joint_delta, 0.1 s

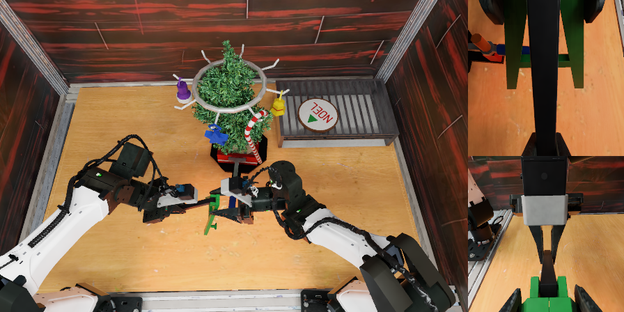R joints 37 84 35 30 -55 -16, 228 6 197, 1 98 -19, 100 -1 0, 46. L joints -23 81 59 -50 35 61, 229 94 157, -1 -62 -78, -100 2 0, 12. Camera -20 -46 924, 46 0 -89, -2 -100 -2

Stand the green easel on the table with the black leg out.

R501500500495496498455 L498492500491489497488
